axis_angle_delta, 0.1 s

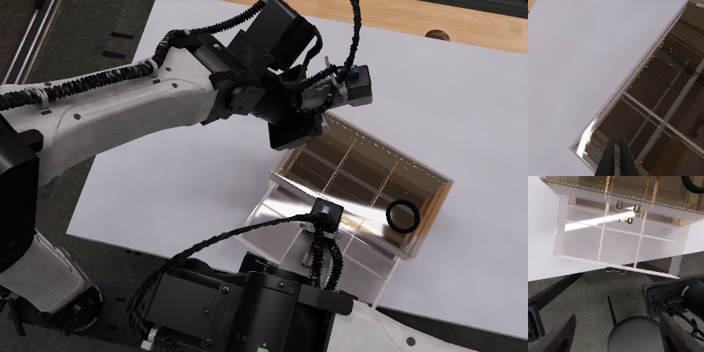R 68 -66 169, 31 -9 -95, -19 -98 3, 77. L 313 -63 119, 19 -59 -78, -96 -30 -1, 5. Camera 14 -40 709, 33 7 -94, 20 -98 0

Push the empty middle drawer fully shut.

right position: -0.3 0.7 -3.2; rotation: 0.13 -0.20 -0.97 10.6; gripper: 7.8
left position: -0.5 1.0 -1.1; rotation: 0.70 0.64 0.31 3.3; gripper: 0.6
